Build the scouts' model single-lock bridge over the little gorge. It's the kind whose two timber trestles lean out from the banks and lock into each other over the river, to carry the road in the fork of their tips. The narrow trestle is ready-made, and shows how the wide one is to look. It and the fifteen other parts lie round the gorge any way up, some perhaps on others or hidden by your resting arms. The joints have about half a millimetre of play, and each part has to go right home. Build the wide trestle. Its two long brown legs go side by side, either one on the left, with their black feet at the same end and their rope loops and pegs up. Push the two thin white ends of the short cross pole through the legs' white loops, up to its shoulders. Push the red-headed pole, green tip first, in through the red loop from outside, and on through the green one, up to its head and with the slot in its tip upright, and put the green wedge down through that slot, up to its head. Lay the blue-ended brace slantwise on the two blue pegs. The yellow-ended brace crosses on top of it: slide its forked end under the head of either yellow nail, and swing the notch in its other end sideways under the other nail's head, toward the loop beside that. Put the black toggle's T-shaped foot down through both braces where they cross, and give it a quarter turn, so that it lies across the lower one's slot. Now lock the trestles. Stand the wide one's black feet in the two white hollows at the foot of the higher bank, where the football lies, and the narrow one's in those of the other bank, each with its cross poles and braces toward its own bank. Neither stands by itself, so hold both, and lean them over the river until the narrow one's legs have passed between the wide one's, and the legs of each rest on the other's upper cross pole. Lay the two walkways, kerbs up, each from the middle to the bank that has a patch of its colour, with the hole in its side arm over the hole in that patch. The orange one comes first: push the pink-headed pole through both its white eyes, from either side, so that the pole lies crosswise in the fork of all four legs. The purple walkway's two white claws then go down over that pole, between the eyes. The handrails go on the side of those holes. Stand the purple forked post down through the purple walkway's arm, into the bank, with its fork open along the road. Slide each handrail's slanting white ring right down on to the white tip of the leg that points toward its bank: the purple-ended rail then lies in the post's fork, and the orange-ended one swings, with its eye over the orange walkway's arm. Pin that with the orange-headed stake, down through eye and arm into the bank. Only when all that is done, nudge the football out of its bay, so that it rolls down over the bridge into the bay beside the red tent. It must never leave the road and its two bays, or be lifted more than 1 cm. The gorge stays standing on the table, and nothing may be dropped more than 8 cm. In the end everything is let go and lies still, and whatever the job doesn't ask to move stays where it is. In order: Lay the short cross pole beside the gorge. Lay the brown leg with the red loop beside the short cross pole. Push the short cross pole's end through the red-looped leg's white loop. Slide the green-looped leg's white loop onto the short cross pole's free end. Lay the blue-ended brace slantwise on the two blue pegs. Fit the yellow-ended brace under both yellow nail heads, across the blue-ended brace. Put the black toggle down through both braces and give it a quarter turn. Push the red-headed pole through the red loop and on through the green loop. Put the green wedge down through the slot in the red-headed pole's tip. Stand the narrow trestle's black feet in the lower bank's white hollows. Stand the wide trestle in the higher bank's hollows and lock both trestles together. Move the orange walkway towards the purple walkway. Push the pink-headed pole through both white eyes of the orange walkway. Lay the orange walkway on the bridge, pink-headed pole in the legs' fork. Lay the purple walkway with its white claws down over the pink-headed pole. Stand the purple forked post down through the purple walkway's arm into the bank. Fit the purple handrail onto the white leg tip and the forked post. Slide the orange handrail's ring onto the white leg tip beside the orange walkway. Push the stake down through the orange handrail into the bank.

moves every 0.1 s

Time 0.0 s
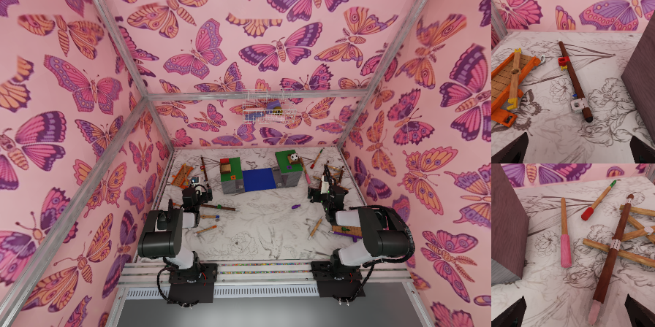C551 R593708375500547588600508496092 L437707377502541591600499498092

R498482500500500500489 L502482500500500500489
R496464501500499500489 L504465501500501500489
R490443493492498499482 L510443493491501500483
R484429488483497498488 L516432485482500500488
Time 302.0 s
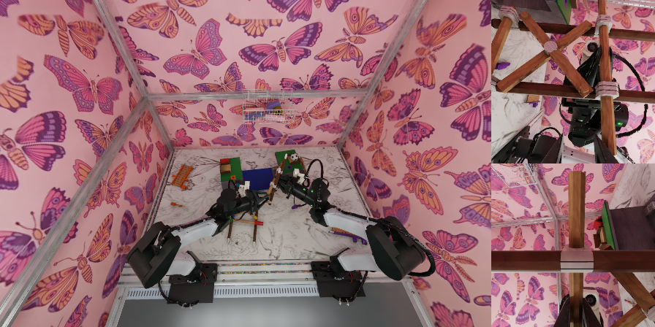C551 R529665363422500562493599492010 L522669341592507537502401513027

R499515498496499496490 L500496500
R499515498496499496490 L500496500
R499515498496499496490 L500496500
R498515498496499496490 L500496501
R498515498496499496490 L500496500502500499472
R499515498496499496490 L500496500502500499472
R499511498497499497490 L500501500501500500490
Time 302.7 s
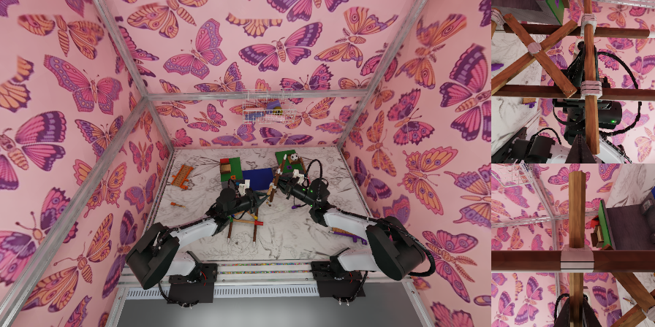C551 R529666362421501562494599490010 L522666341593505538500401511000

R500510499498500497490 L500506500
R500510499498500497490 L500506500
R500510499498500497490 L500506500
R500510499498500497490 L500505500
R500510499498500497490 L500505500
R500510499498500497490 L500505500
R500510499498500497490 L500505500
R500510499498500497490 L500505500
R500509499 L500504500
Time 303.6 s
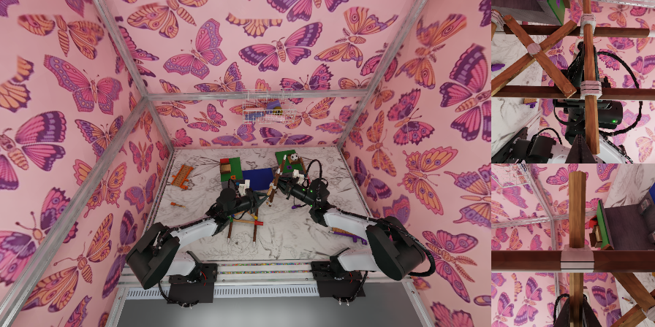C551 R529667362421503562495599489010 L522667341593505538501401511000

R500507499 L500503500
R500506499
R500505499
R500504499
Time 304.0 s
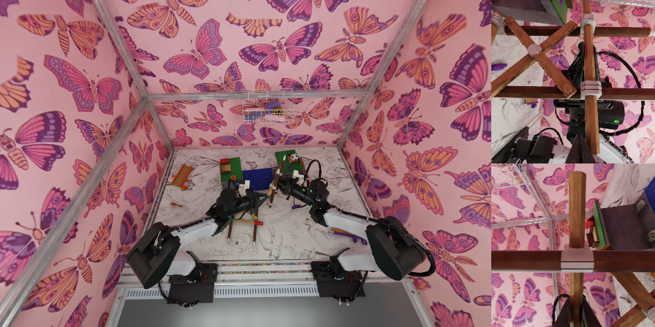C551 R529668362421504562496599488010 L522667341593506537502401512000

R500503499
R500502499
R500502499 L500498500
L500497500
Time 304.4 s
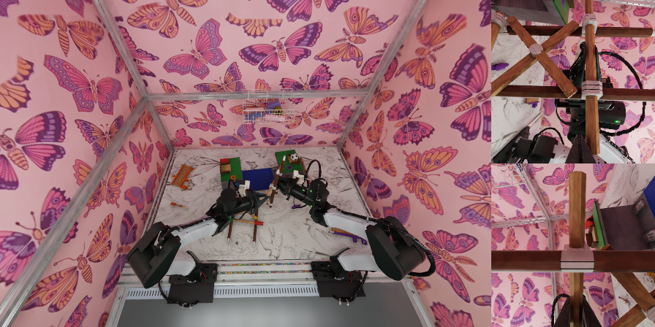C551 R529668362421505561497599488010 L522668341593506537502401512000

L499497500
L500496501
L500495501
L500495501
L497502501500499499500
L495508501
L494510500
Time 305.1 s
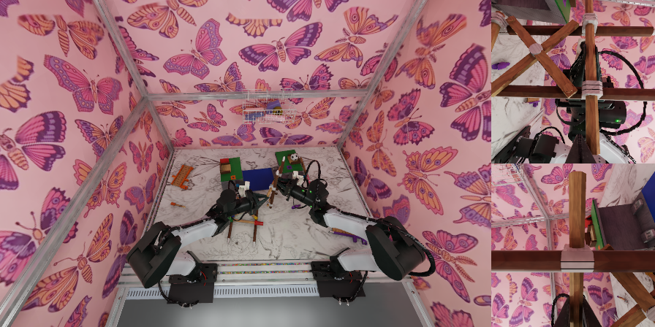C551 R528669362421506561498599488010 L522669341593506537502401512000

R501498501 L494511499
R501496503 L489505498
R502495503 L485501497500499499500
R502494503 L484500496
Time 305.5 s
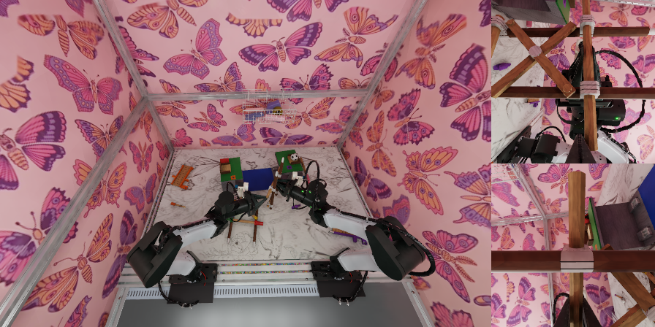C551 R528670361421507560499599488010 L519670340593504537500401510000

R502494503 L485498495
R502494503 L487497494
R502495503 L488498494
R501491503502501503490 L492511492494502504500
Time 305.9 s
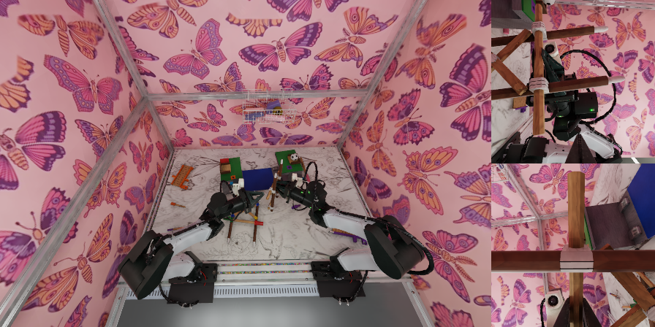C551 R528674361421511560502599484011 L515659339591492540491400499000

R500480503505501505490 L496528495488502509534
R500478503506501506490 L498535497485503511534
R500479503505501506490 L499537497484503512522
R500481503505501505490 L500539498484502512500
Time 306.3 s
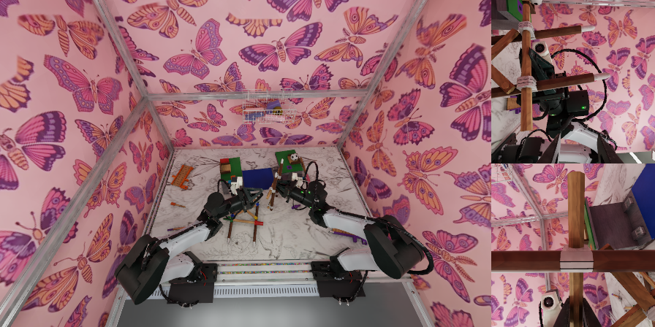C551 R528672361421508560500599486011 L514655339591489539489401496032

R500486502503500504490 L501542498483502512500
R500489502502500502490 L501544498483502512500
R500492502 L501545498483502512500
R500494502 L501544498483502512500
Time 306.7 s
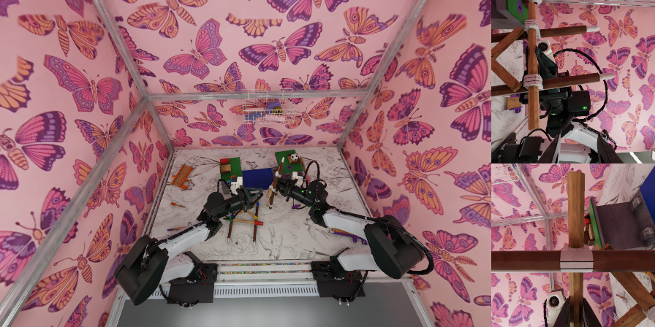C551 R528670361420505560497599488011 L514656339592490539490401497032

R501496501 L501543498484502512500
L501540499485501511500
L500536499487501510500
L500531500488500508500
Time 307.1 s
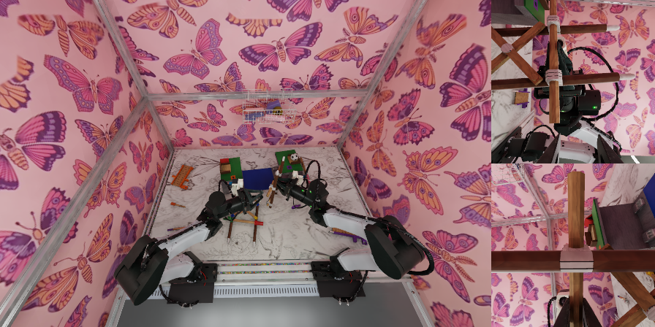C551 R528669362421504561497599489011 L514660338593496538495400503032

L500526500490500507500
R499502499 L500521500492500506500
R499502500 L500517500494500504500
L499511500496500503500
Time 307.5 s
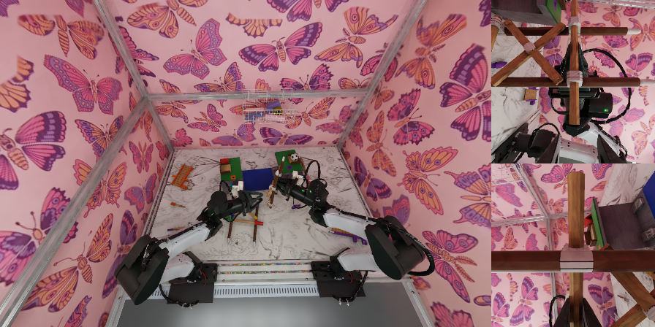C551 R528669362421505560497599488011 L514665339593503538500401510032

L499506500
hold
L500498499
L500497499
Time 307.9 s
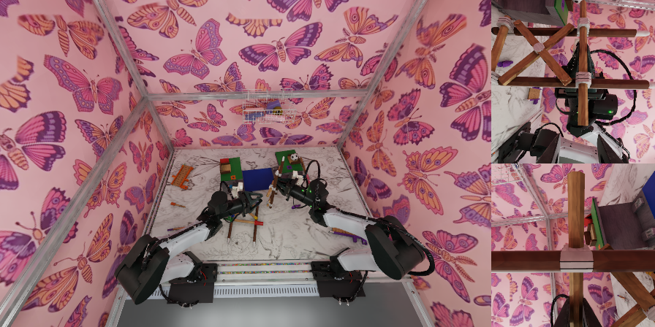C551 R528669362420505560497599488011 L514667339592505538501401512032

L500497499
L500497499
L500497499
L500497499
L500497499
L500497499
L500497499
L506496500
L512496501
L510496503
L512495507
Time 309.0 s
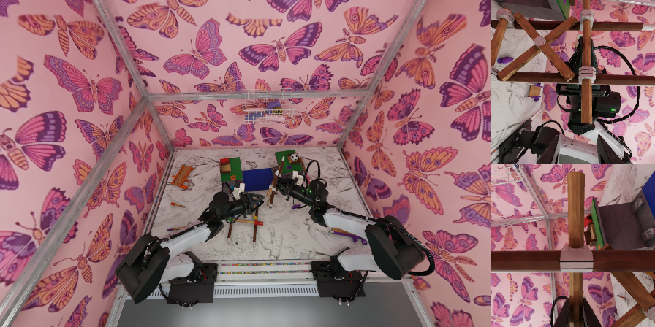C551 R528669362420505560497599488011 L516668337593506536502401513033

L512492511
L513490511502498498500
L512490511502498498500
L512489511502498498500
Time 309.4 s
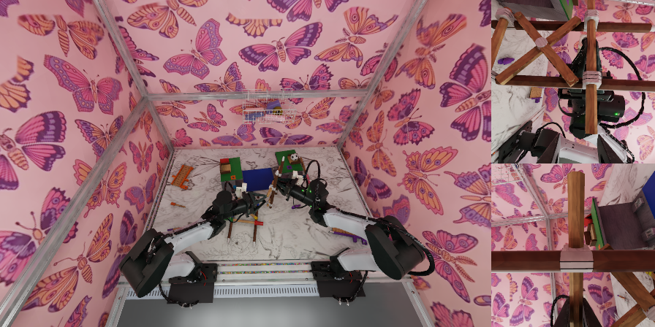C551 R528669362421505560497599488011 L518669339593508536503401514033

L511488511502498497500
L511488510503498497500
L510490510502497497500
L508489509502497497500
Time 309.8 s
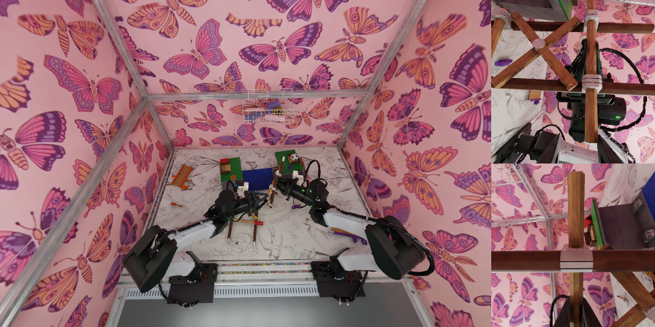C551 R528669362421505561497599488011 L521669340593508537503401513033

L507488508502498497500
L505488508502498497500
L505489507502498498500
L505489507502498498500
L505489507502498498500
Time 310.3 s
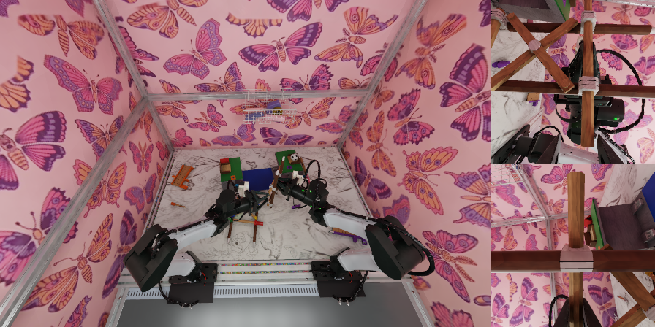C551 R528669362421505561497599488011 L521667340592507537502401513033

L504492506502499498500
L502496503
hold
hold
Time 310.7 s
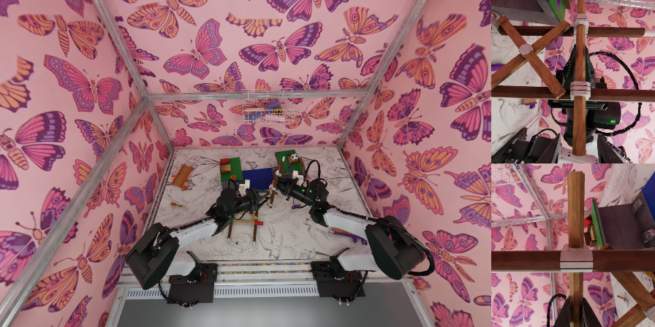C551 R528669362421505561497599488011 L522666342592505538501401512033

hold
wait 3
L501499500
L501499501
L501500501500500500466
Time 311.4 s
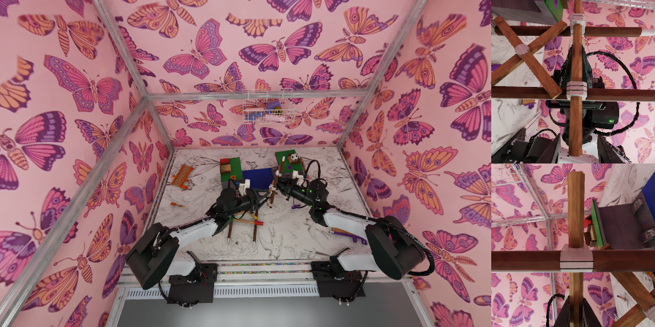C551 R528669362421505561497599488011 L522665342592505538500401511023

L501501500500500500467
L500502500500500500487
R500502499 L500501500500500500490
R500503499 L500501500500500500490
R500502499 L500500500500500500490
R500502499
R500502499
R500502499
R500502499
R500502499
R500502499
R500502499
R500502499
R500502500
R500502500
R500502500
R500502500
R500502499
R500502500500500500522
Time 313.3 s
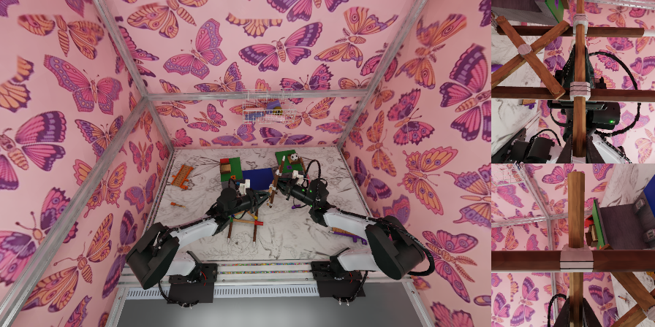C551 R528669362421505561497599488012 L522666342592505538501401511010

R500502500500500500522
R500502500500500500518
hold
R501502500
hold
R508500496
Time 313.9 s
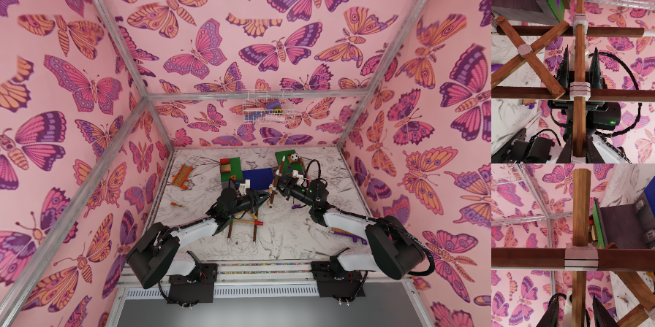C551 R528669362421505561498599489031 L522666342592505538501401512010

R513498493500501501500
R515496490
R512491493
R510494493
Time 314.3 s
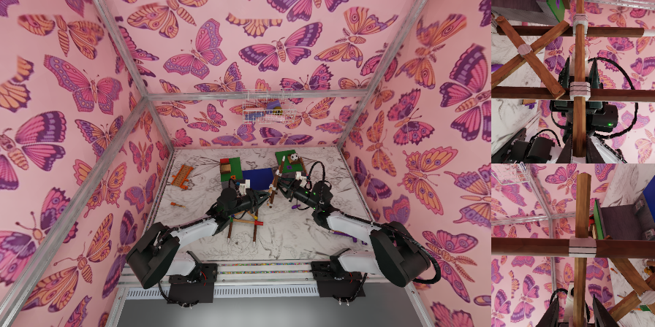C551 R531668360421503561497600491031 L522666342592505538501401512010

R509500493
R510504492
R509503493
R509501493497500500500
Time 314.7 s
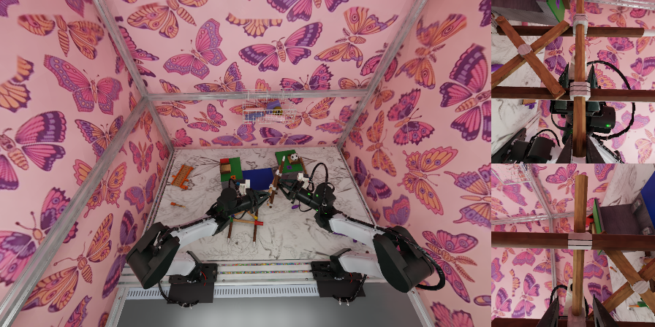C551 R534668358421503561497600491031 L522666342592505538501401512010

R509501493
R507501494
R505503496
R503504498497499499500
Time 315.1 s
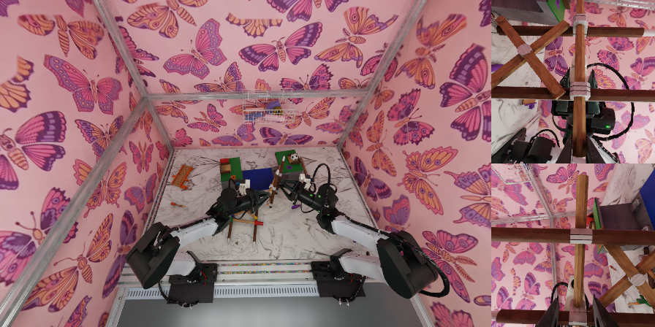C551 R535668356421503561497599491031 L522666342592505538501401512010

R503503499
R503502499
R502501499
hold
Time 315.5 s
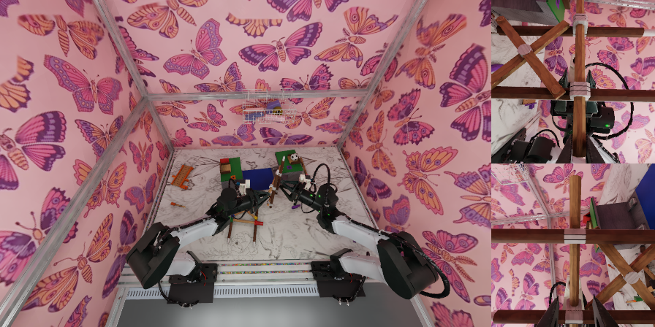C551 R535669356420505560498599489031 L522666342592505538501401512010

hold
hold
hold
hold
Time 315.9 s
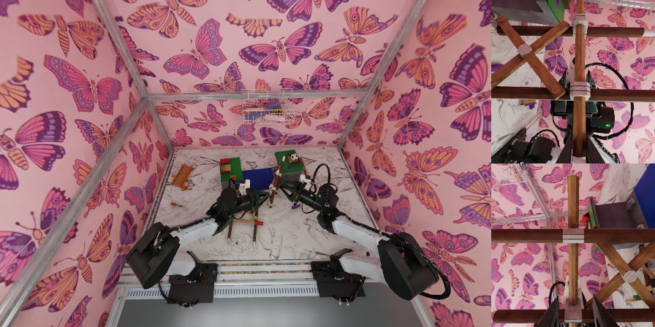C551 R536669356420506560498599488031 L522666342592505538501401512010

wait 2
L495488512502495500490
L490476525504491500490
R494503500505498494500 L485462540505486501490
R488507499509496487500 L481453551506482503490
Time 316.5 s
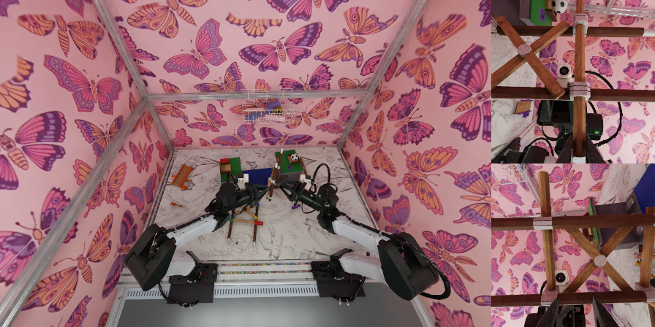C551 R536669356420506560500599490031 L521657348589502545499400507010

R483516496515492477500 L475452553505480505490
R480524495520490470500 L471455550503479508490
R480529492524487465500 L465462544501479509490
R481534489526485462500 L461466540500479510490
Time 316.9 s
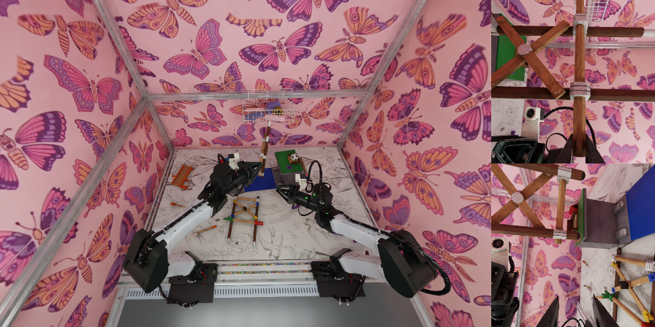C551 R531675353417517554526596509031 L513637364578499563501400498011

R483534487527482461500 L459477534499480510490
R484534486528480461500 L459485530498481510490
R487534484528478462500 L466502523497484510490
R488535482528476463500 L472514518496487509490
